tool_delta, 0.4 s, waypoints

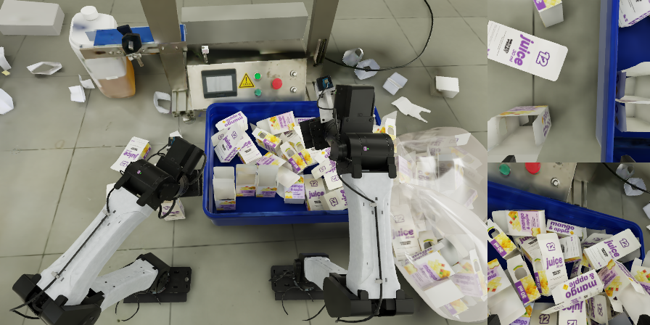R 218 511 404, 12 66 74, 94 -31 12, 94. L -150 657 306, -2 90 45, 100 -1 8, 69. Camera 875, 2 87 49, 100 -2 0

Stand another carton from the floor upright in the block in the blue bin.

R500500500500500500501 L460431506502498498501
